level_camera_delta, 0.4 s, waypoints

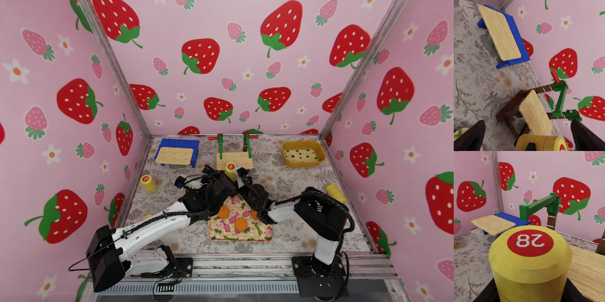R 19 720 463, -55 1 83, 83 -1 55, 56. L -101 649 401, -26 38 89, 42 -78 46, 94. Camera 893, 0 77 64, 100 0 0

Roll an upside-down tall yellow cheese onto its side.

R495500505501502501489 L436492466491491515501
